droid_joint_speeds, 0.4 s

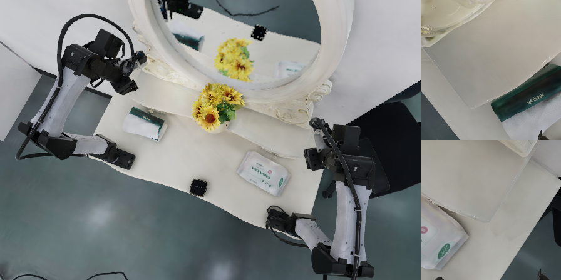R joints 14 73 83 -82 0 -19, 241 -337 404, 32 8 -94, 54 -84 11, 60. L joints -8 77 89 -85 5 27, 255 350 409, 28 -12 -95, -57 -82 -6, 61. Camera -33 -76 1238, 22 10 -97, 36 -93 -1

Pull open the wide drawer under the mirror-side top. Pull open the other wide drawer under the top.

[0.71, -0.06, -0.24, -0.02, 0.23, -0.02, 0.35, -0.62, -0.07, -0.25, -0.01, -0.20, 0.12, 0.35]
